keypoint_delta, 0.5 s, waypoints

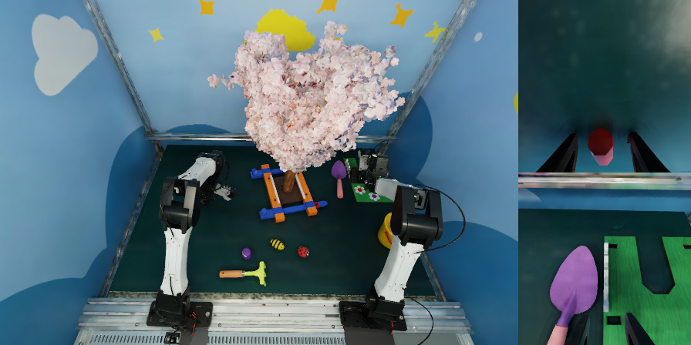R 441 801 672, 0 63 78, 100 0 0, 32. L -226 855 563, -31 95 1, -2 0 -100, 44. Camera 870, 1 77 64, 100 -1 0

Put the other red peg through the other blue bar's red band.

R500500500496500500505500500 L498496501502501543500501456
